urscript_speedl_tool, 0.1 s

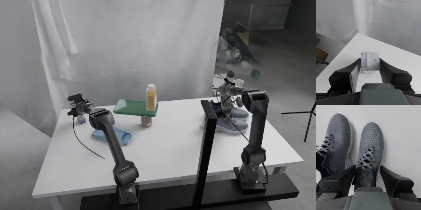R 427 834 1111, 20 97 15, -6 17 -98, 70. L -502 842 1174, -42 63 65, 83 -1 55, 45. Camera 932, 0 56 83, 100 0 0

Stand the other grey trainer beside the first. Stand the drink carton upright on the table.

speedl(in_tool([0.017, -0.014, 0.007, 0.01, 0.02, 0.00]), a=5) # right
rq_move(102) # right
speedl(in_tool([0.000, 0.000, 0.000, 0.00, 0.00, 0.00]), a=5) # left
rq_move(163) # left
